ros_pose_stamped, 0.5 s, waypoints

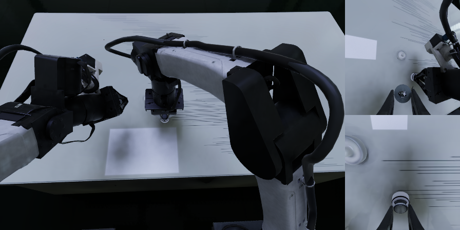R 347 -2 31, -2 -1 -100, 0 -100 1, 19. L 339 112 120, 57 -41 -71, 0 -87 50, 23. Camera 64 0 561, 47 -4 -88, -5 -100 3
right_pose: {position: {x: 0.3470, y: -0.0023, z: 0.0307}, orientation: {x: 1.000, y: -0.002, z: -0.008, w: 0.007}}
right_gripper: {position: 0.0189}
left_pose: {position: {x: 0.3390, y: 0.1116, z: 0.1199}, orientation: {x: 0.922, y: 0.075, z: 0.287, w: 0.247}}
left_gripper: {position: 0.0226}

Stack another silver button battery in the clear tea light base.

right_pose: {position: {x: 0.3461, y: -0.0029, z: 0.0300}, orientation: {x: 1.000, y: -0.002, z: -0.009, w: 0.008}}
right_gripper: {position: 0.0334}
left_pose: {position: {x: 0.3389, y: 0.1118, z: 0.1200}, orientation: {x: 0.922, y: 0.076, z: 0.287, w: 0.247}}
left_gripper: {position: 0.0175}
